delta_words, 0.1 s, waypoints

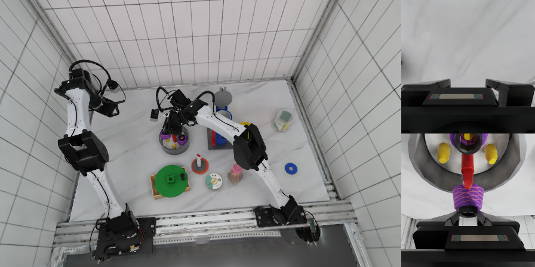R -178 816 494, -68 73 0, -1 -1 -100, 29. L -415 767 571, 15 94 31, -90 0 44, 56. Camera 933, -2 86 50, 100 2 0

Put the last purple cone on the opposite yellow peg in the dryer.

R left 1 down 7 away 2 tipaway 0 close 7 L right 0 tipnear 1 close 1
